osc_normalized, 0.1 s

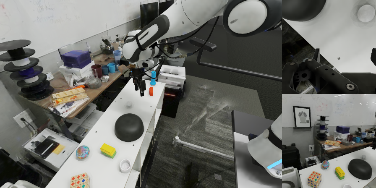R 637 -95 116, -15 18 -97, 71 -66 -23, 88. Camera 356 477 633, 33 -70 -63, -90 -43 0

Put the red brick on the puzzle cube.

[0.004, -0.085, -0.028, -0.054, 0.013, -0.044, -1.00]
